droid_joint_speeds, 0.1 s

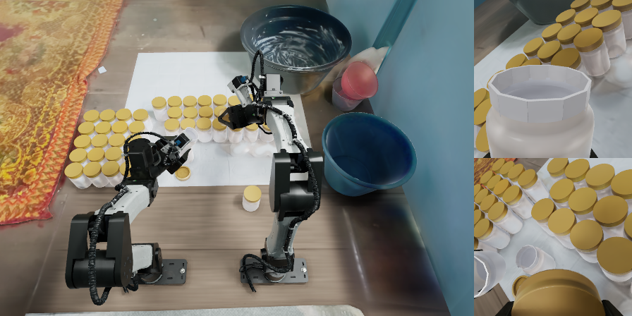R joints 2 101 85 -38 -46 -15, 426 -40 216, 37 74 -56, 65 -64 -41, 56. L joints 2 70 26 24 29 40, 357 108 159, 83 -47 -31, -56 -69 -46, 54. Camera -182 -46 891, 55 -3 -83, -1 -100 3

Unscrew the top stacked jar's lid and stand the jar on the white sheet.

[-0.33, -0.17, -0.95, 1.51, -0.25, 0.65, 0.84, -1.09, 0.67, 0.26, 0.89, -1.34, -1.32, 0.85]
